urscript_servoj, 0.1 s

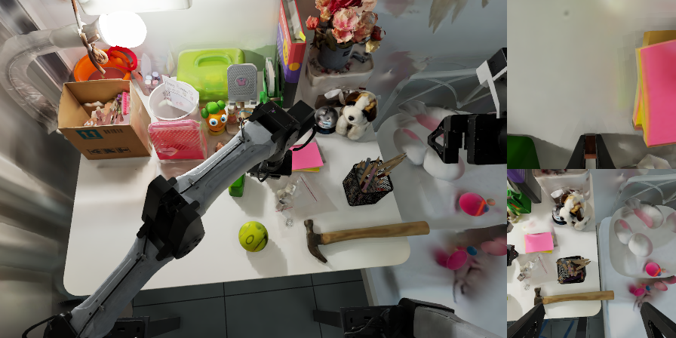R joints -12 77 98 -83 -6 -11, 281 -355 309, 49 0 -87, 0 -100 0, 95. L joints -47 159 155 -86 -2 -41, 357 -63 13, 4 3 -100, -12 -99 -3, 10. Camera 55 -6 721, 41 -3 -91, -4 -100 2
servoj([-0.2114, 1.3443, 1.7168, -1.4405, -0.1012, -0.1916]) # right
rq_move(0) # right
servoj([-0.8234, 2.7747, 2.7075, -1.4969, -0.0434, -0.7069]) # left
rq_move(227) # left

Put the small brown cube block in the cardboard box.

servoj([-0.8239, 2.7878, 2.7409, -1.5193, -0.0434, -0.7144]) # left
rq_move(255) # left
